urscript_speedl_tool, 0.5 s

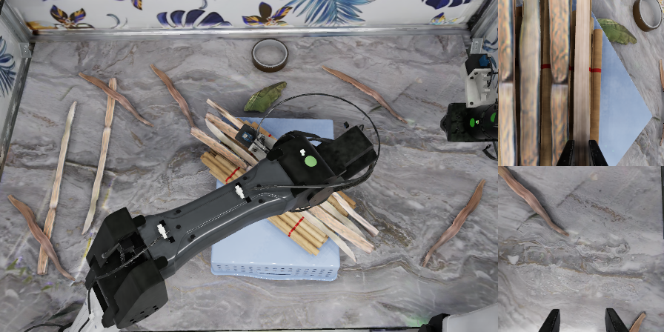R 389 683 394, -1 88 47, 100 0 1, 37. L 66 688 317, -10 81 57, 58 -42 70, 12. Camera 838, -1 91 41, 100 1 0

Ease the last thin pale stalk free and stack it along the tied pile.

speedl(in_tool([0.000, 0.000, 0.000, 0.00, 0.00, 0.00]), a=5) # right
rq_move(156) # right
speedl(in_tool([0.001, -0.001, -0.001, 0.00, 0.00, 0.00]), a=5) # left
rq_move(255) # left
